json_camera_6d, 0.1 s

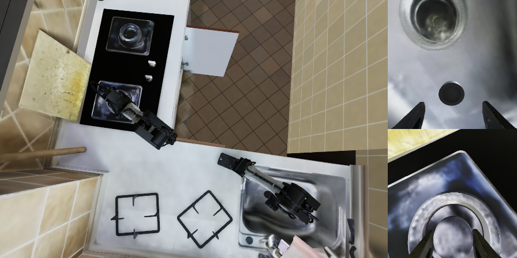R -426 -162 1040, -54 -30 79, 62 -78 13, 46. L 478 419 1137, 17 30 94, -64 75 -12, 70. Camera 1070, 0 -15 -99
{"right": {"position": [-0.426, -0.162, 1.040], "rotation": [-0.575, -0.554, -0.602, 0.616, -0.778, 0.127], "gripper": 0.046}, "left": {"position": [0.478, 0.419, 1.137], "rotation": [0.745, 0.584, -0.322, -0.645, 0.755, -0.123], "gripper": 0.070}}

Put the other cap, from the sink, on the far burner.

{"right": {"position": [-0.426, -0.163, 1.039], "rotation": [-0.575, -0.553, -0.603, 0.617, -0.777, 0.125], "gripper": 0.002}, "left": {"position": [0.467, 0.409, 1.159], "rotation": [0.769, 0.584, -0.259, -0.625, 0.773, -0.112], "gripper": 0.070}}
